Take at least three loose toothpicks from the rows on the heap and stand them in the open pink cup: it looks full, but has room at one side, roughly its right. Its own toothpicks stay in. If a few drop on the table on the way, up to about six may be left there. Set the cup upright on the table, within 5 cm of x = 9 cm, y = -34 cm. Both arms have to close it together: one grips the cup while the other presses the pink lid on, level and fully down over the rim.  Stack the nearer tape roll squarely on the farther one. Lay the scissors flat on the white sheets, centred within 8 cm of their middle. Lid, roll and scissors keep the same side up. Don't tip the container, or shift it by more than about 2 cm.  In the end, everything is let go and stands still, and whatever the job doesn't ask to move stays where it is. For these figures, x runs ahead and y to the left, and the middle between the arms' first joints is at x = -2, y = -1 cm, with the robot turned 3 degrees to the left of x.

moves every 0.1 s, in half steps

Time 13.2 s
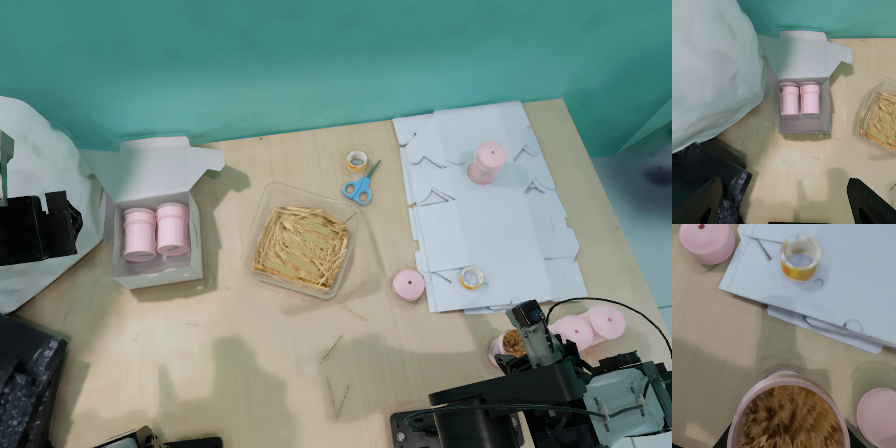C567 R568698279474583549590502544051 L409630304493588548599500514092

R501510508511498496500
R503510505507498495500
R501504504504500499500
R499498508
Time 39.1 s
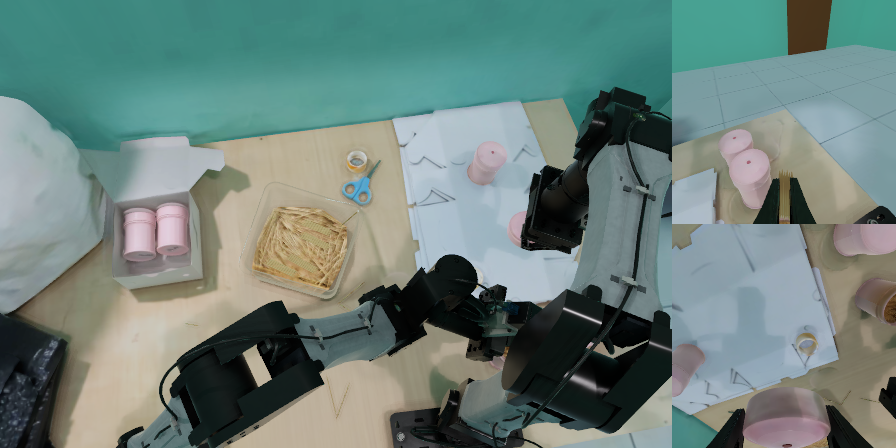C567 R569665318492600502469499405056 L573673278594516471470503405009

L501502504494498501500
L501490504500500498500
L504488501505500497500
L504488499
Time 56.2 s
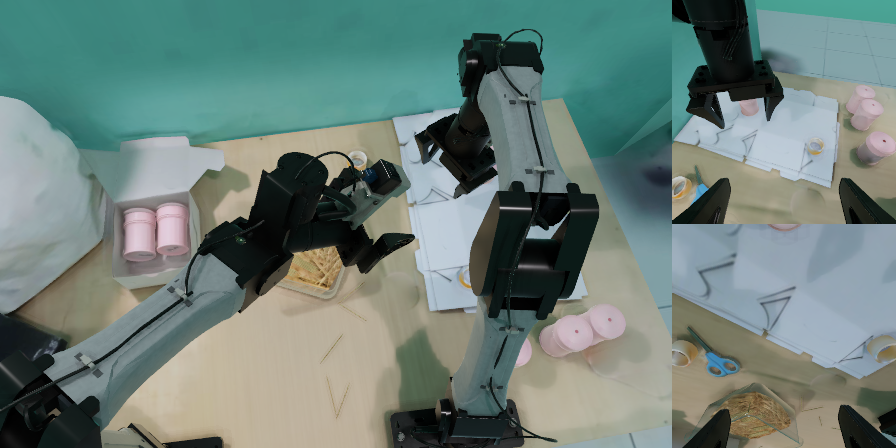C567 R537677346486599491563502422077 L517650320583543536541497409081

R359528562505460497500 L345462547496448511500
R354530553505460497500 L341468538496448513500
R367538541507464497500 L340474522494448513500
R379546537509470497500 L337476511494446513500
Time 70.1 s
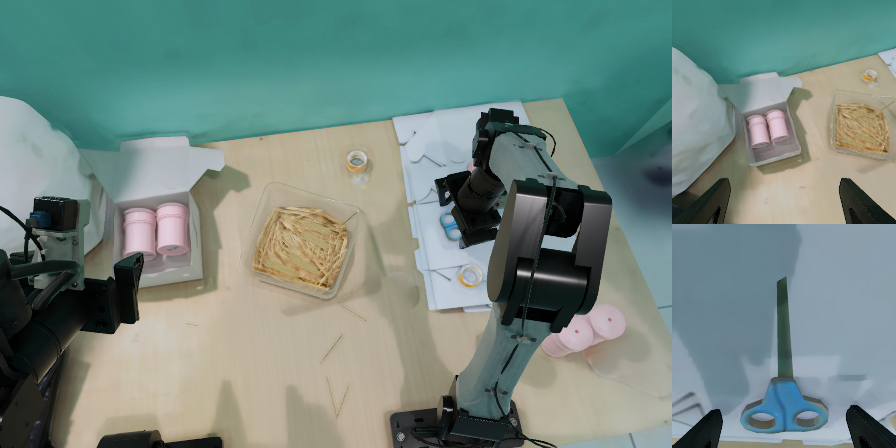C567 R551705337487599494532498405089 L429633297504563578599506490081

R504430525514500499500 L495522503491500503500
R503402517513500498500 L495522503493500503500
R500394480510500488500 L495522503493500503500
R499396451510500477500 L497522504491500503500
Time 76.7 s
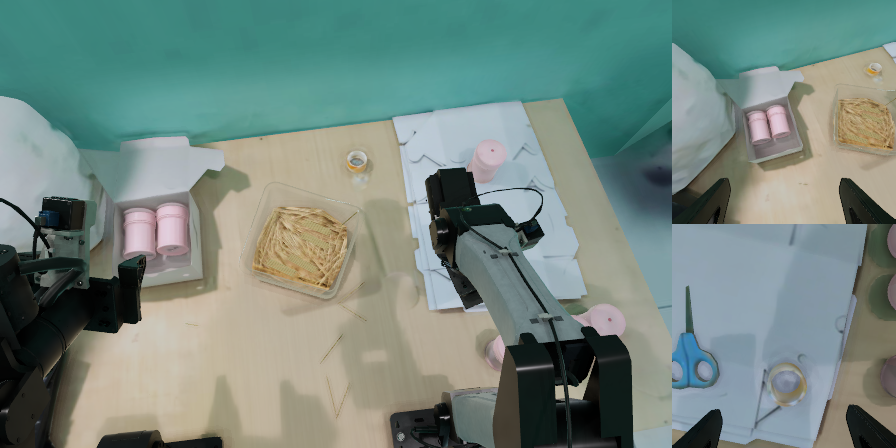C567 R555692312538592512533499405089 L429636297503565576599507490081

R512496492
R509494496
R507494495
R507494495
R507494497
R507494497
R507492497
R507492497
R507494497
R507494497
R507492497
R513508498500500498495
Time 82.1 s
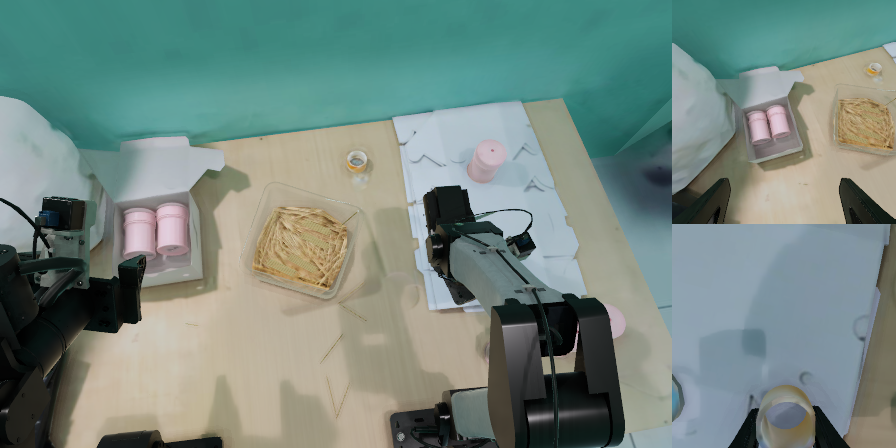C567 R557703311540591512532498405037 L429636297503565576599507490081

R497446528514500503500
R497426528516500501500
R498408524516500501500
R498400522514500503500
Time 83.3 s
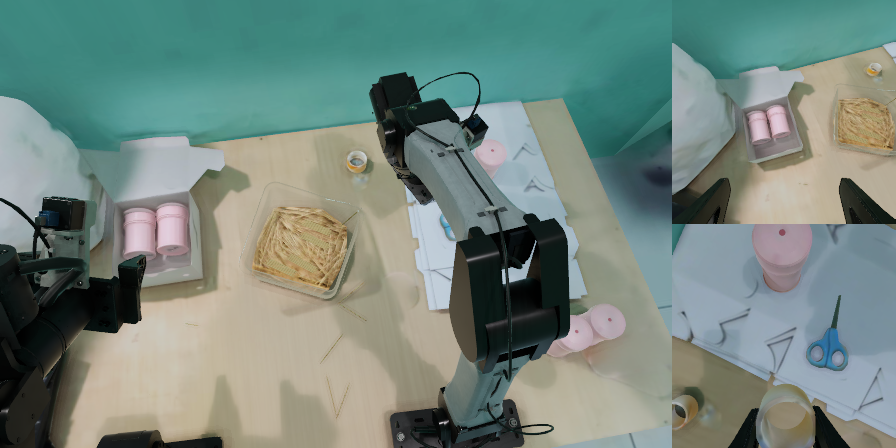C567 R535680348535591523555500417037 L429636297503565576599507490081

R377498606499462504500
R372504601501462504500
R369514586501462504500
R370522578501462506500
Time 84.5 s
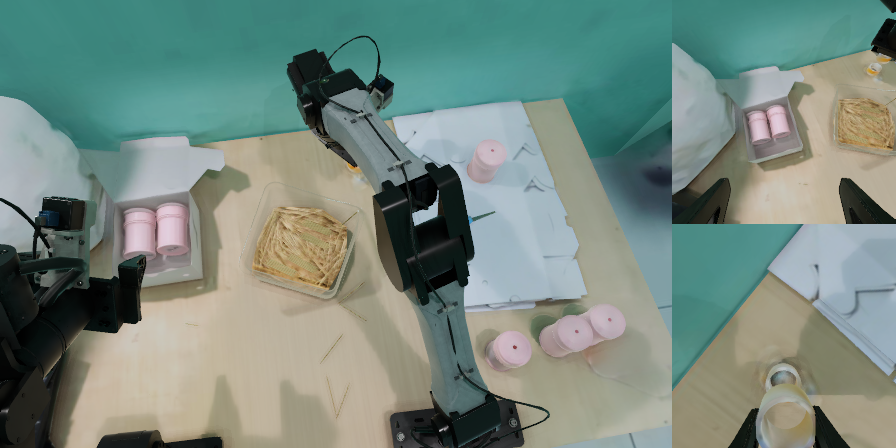C567 R507690370528590532575500434037 L429636297503565576599507490081

R495510495
R494508497
R494508497
R494508497
R494508497
R494508497
R494508497
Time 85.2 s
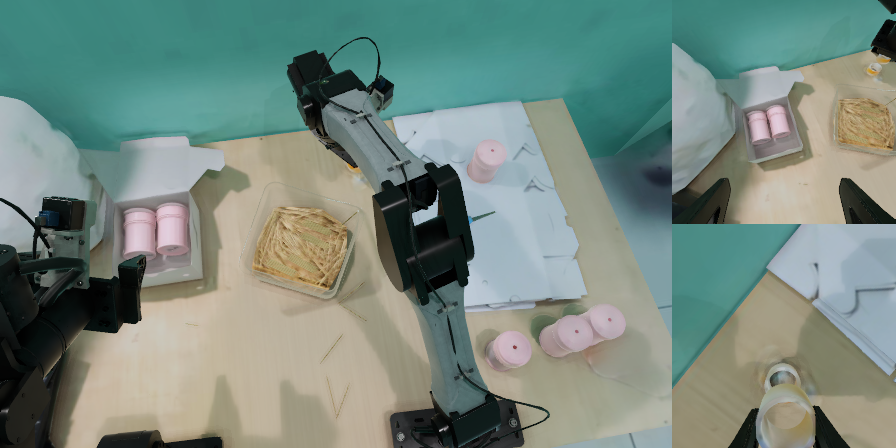C567 R507691369528591532575500434037 L429636297503565576599507490081

R494506497
R496502497
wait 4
R509510506498500500500
R518520511498498500500
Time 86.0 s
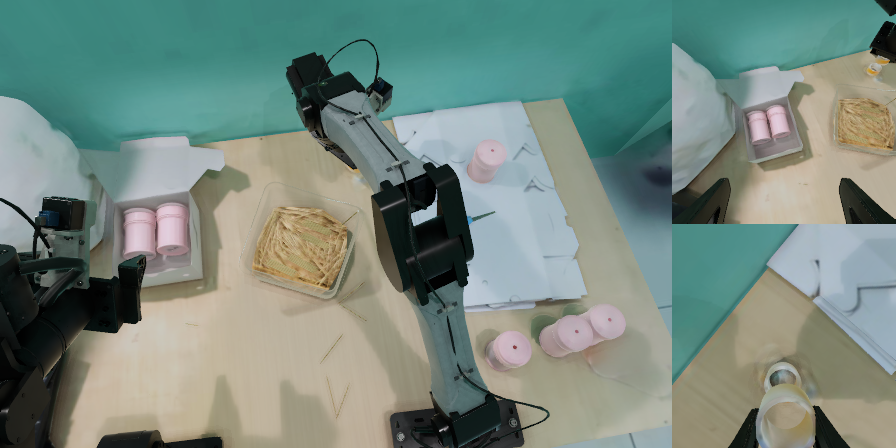C567 R507691369528591532575500434037 L429636297503565576599507490081

R520528514
R517536507494498497500
R509536504494500499500
R498536500
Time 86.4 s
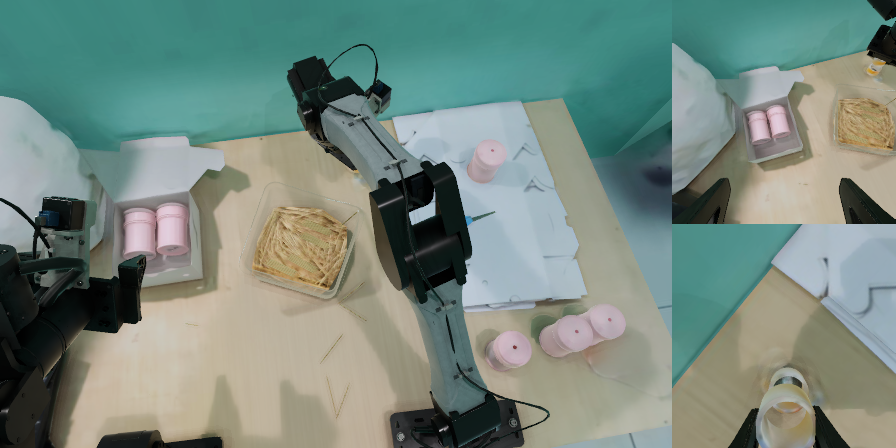C567 R506695371528590533575500434037 L429636297503565576599507490081

R508532501
R522528504496500499500
R514526501
R499524496496500501500
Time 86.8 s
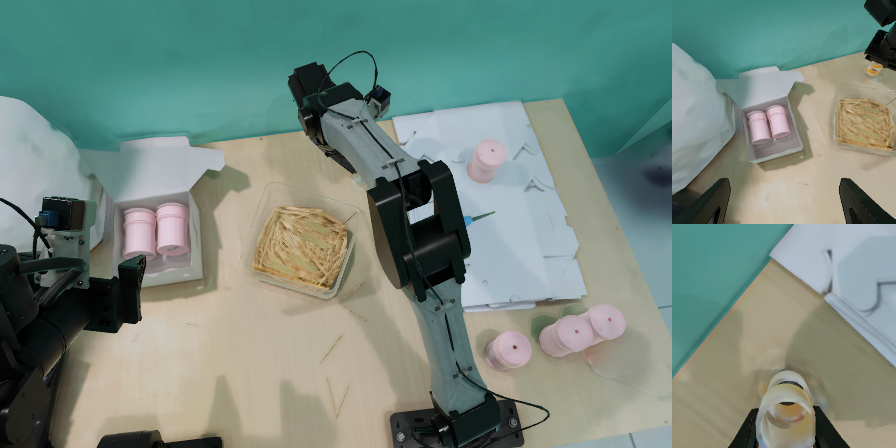C567 R506698371528590533575500434037 L429636297503565576599507490081

R498520498
R502518498
R506516499
R504516499
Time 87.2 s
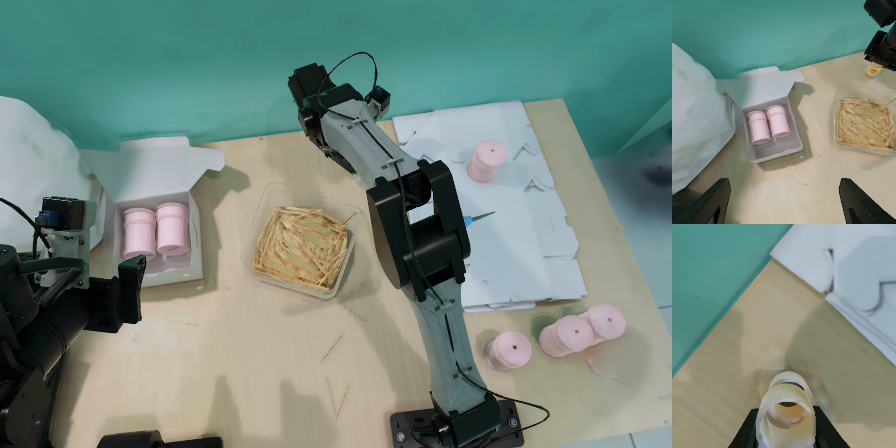C567 R506698371528590533575500434037 L429636297503565576599507490081

R504516499
R506514499
R506516499
R504514499
R506514499
R506514499
R504514499
R504514499
R506514499
R506514499
R504514499
R504514499
R504514501
R504514501
R506514501
R504512501
R504512501
R506512501
R504512501
R504512501
R504512501
R504512501
R504512501
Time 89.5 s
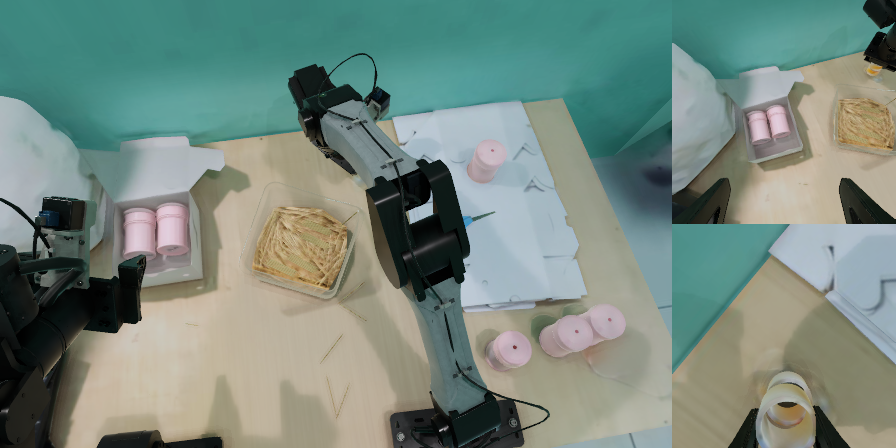C567 R506699370528591532575500434037 L429636297503565576599507490081

R504510501
R502504500
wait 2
R499476504506500503500
R497454508509500506500
R499452508511500506500
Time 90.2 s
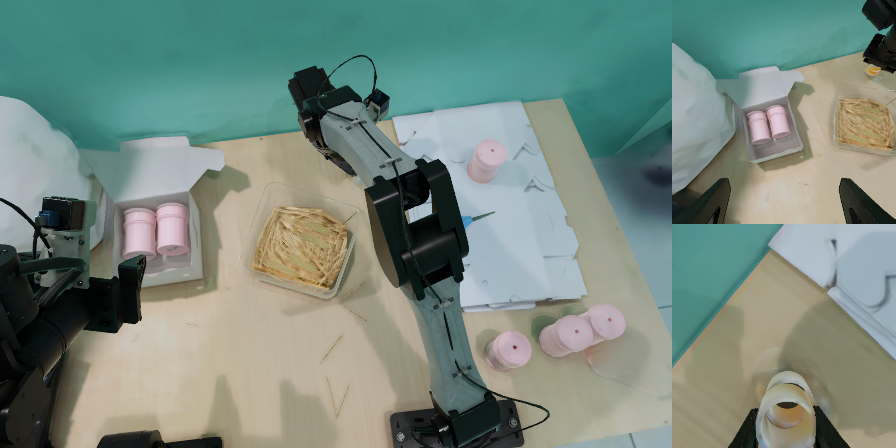C567 R506700370528591531576500435037 L429636297503565576599507490081

R499450508511500506500
R513470508506504503500
R525488509502506500500
R525488509502506500500
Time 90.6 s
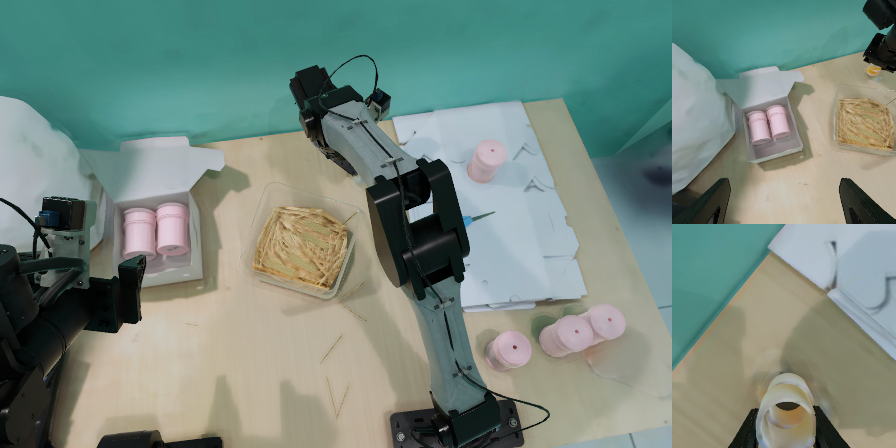C567 R506700371527591532575500434037 L429636297503565576599507490081

R523486508
R508486503
R496486499502498500500
R494486499
R496486499
R500486502
R502486502
R500486502
R500486502
R502486502
R502486502
R500486502
R500486502
R502486502
R500486502
R500486502
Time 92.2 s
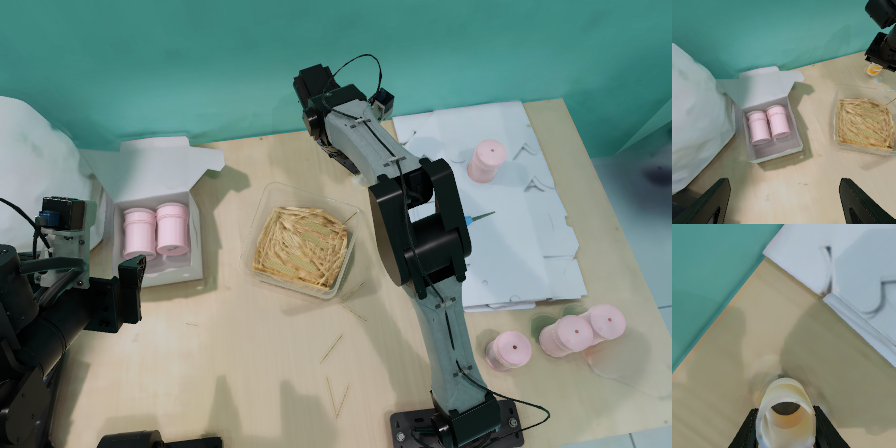C567 R508700371528591531574500433037 L429636297503565576599507490081

R502486502502500500539
R502486502502500500539
R500486502502500500521
R500486502
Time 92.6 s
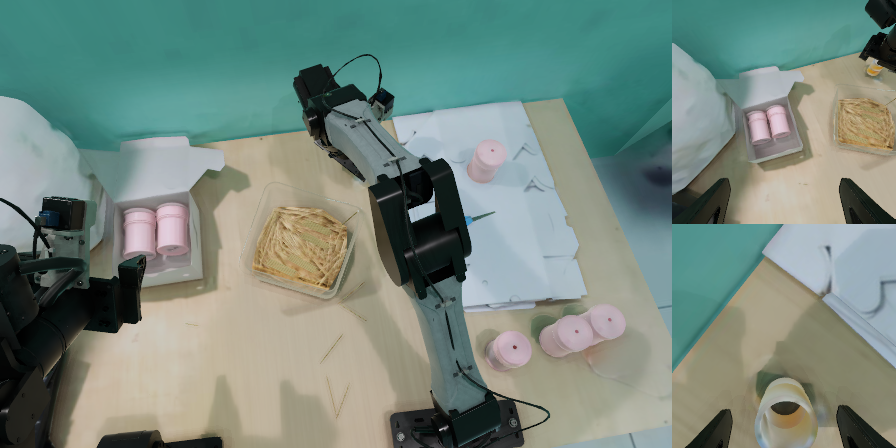C567 R508700371528591531574500433075 L429636297503565576599507490081

R500486502
R500486502
R496462509508500503500
R495436515513500504500
R493408515515500507500
R493378517517500507500
R493360517517500507500
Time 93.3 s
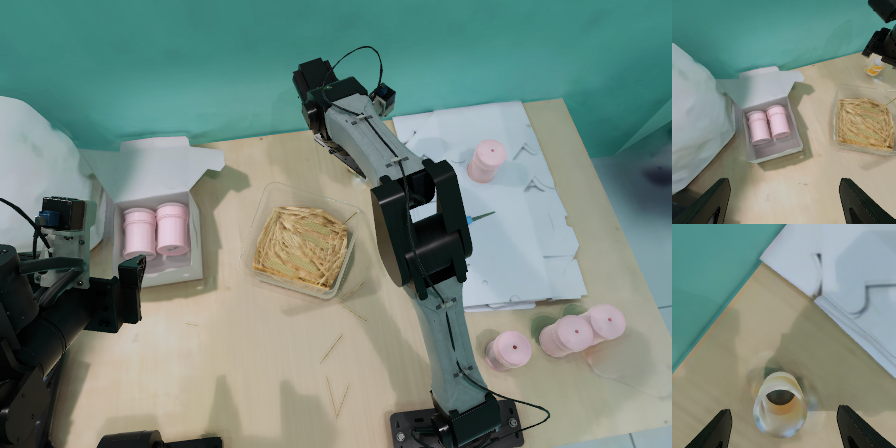C567 R508694370528591530574499433075 L429636297503565576599507490081

R495354517519500508500
R510360510515496509500
R528364503508490510500
R553372479501478508500
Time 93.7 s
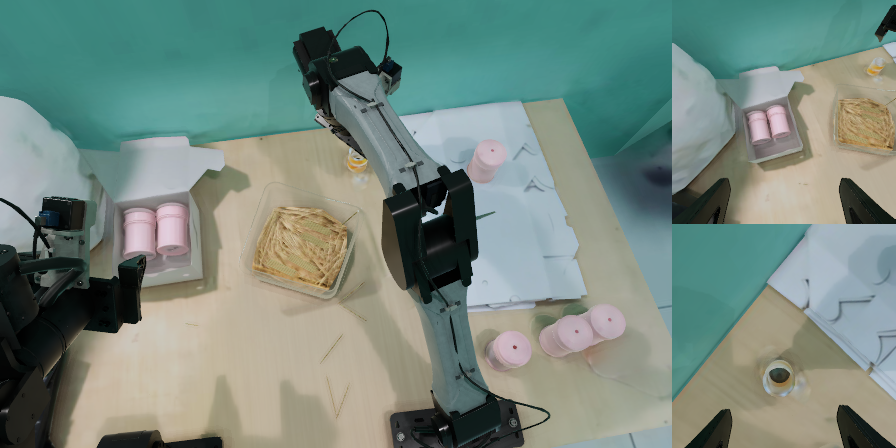C567 R510679370526592530576500435075 L429636297503565576599507490081

R578376463497468508500
R587372445499460506500
R583376434499454506500
R573384424499448504500
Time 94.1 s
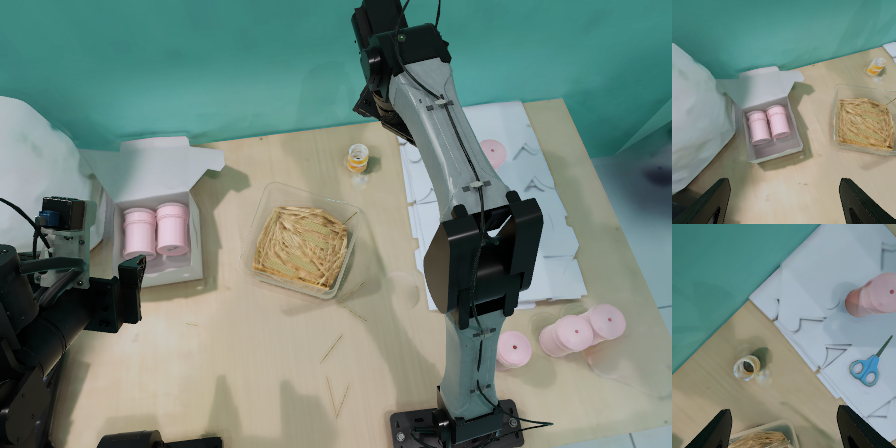C567 R523663363519593531583502444075 L429636297503565576599507490081

R568392419500446502500
R552414426502452502500
R538430436504456503500
R516458458502468500500
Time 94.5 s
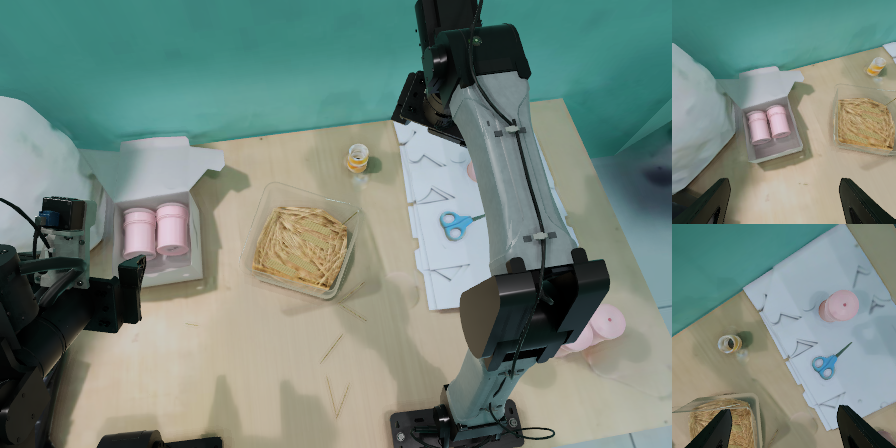C567 R535648352510593535593504463075 L429636297503565576599507490081

R503478474500478500500
R496488491502486500500
R496488497506492503500
R494502501502496500500
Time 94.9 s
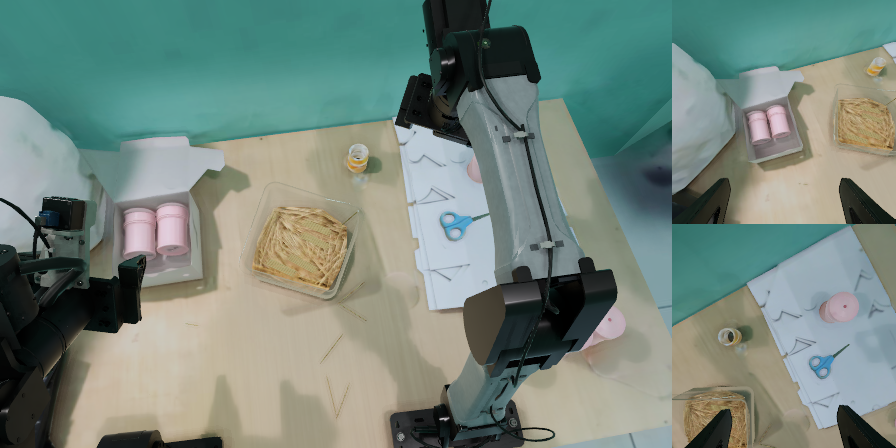C567 R535647351508593535595503469075 L429636297503565576599507490081

R491514504498498498500
R491512503
R497510504
R497510504
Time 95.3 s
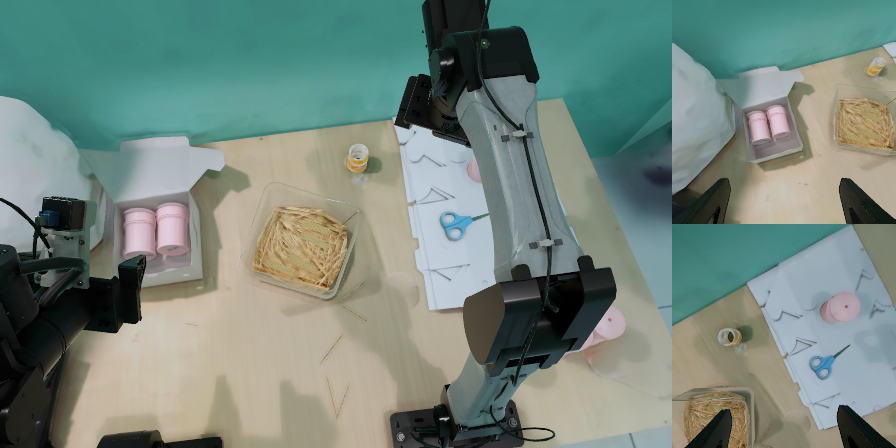C567 R535647351508593535595503469075 L429636297503565576599507490081

R498508502
R498508502
R498508502
R498508502
R498508502
R498506502
R498504502
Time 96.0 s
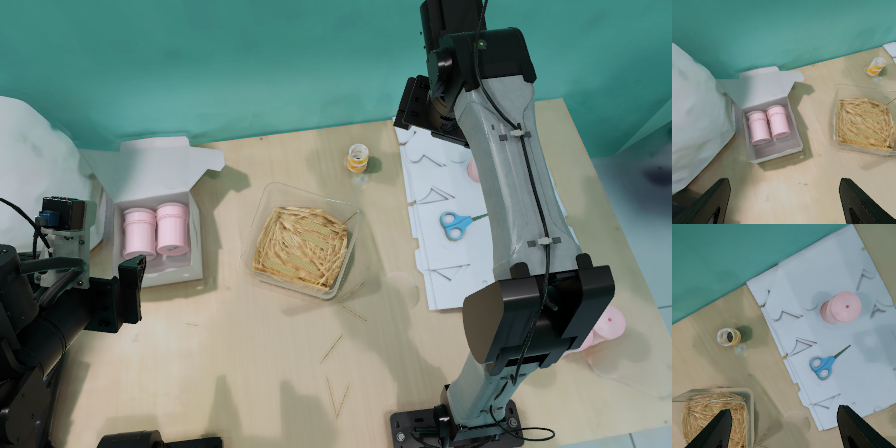C567 R534648351509593535595503469075 L429636297503565576599507490081

hold
hold
hold
hold
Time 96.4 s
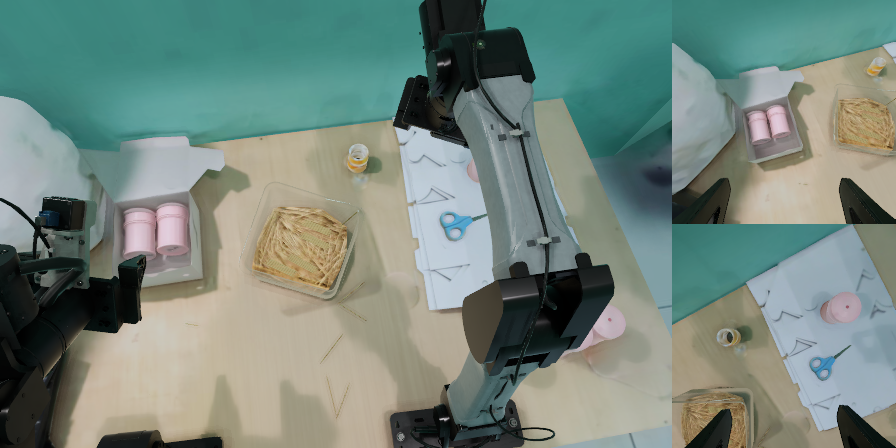C567 R534648351509593535595503469075 L429636297503565576599507490081

hold
hold
hold
hold
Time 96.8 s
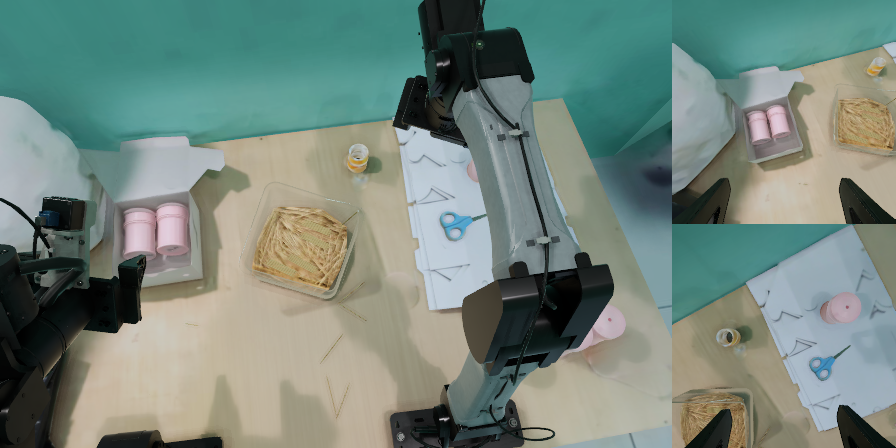C567 R534649351509593535595502469075 L429636297503565576599507490081

hold
hold
hold
hold
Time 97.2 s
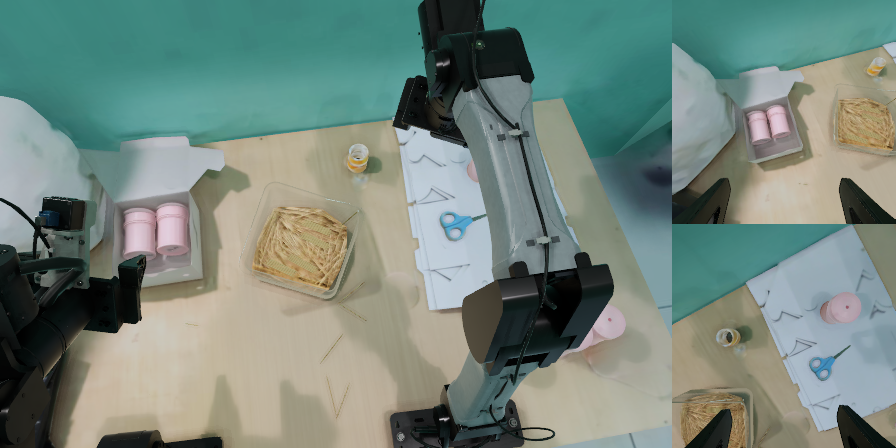C567 R534649351509593535595502469076 L429636297503565576599507490081

done
